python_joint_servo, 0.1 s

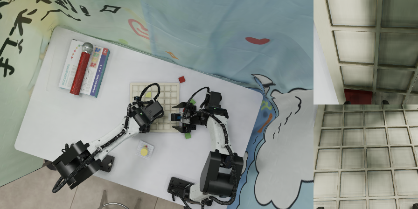R joints 8 116 64 -48 -49 -104, 283 -63 17, -22 73 -65, 96 29 0, 80. L joints -35 100 58 -59 3 -52, 192 84 24, -19 6 -98, 30 -95 -11, 29. Camera 272 18 1034, 4 1 -100, 31 -95 0
right.servo_j([0.136, 2.033, 1.123, -0.839, -0.847, -1.809])
right.gripper.move(0.080)
left.servo_j([-0.608, 1.740, 1.009, -1.033, 0.059, -0.916])
left.gripper.move(0.029)

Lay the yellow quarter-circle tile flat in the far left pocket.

right.servo_j([0.140, 2.037, 1.124, -0.829, -0.821, -1.810])
right.gripper.move(0.079)
left.servo_j([-0.609, 1.715, 1.027, -1.094, 0.060, -0.920])
left.gripper.move(0.039)
